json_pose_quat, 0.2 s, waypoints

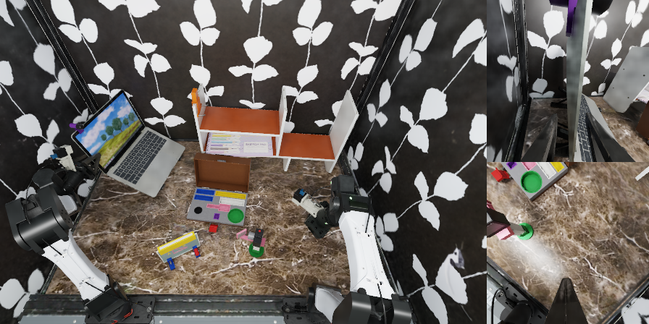R 226 -284 152, 29 29 -91, 71 -71 0, 0. L 479 497 188, 95 -30 5, -30 -93 23, 41. Camera -131 -64 882, 65 -1 -76, 0 -100 2
{"right": {"position": [0.226, -0.284, 0.152], "rotation": [0.080, -0.903, -0.374, -0.195], "gripper": 0.000}, "left": {"position": [0.479, 0.497, 0.188], "rotation": [0.191, 0.690, -0.027, 0.698], "gripper": 0.041}}

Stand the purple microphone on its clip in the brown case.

{"right": {"position": [0.226, -0.284, 0.153], "rotation": [0.081, -0.903, -0.374, -0.195]}, "left": {"position": [0.484, 0.497, 0.194], "rotation": [0.182, 0.685, -0.031, 0.705], "gripper": 0.040}}
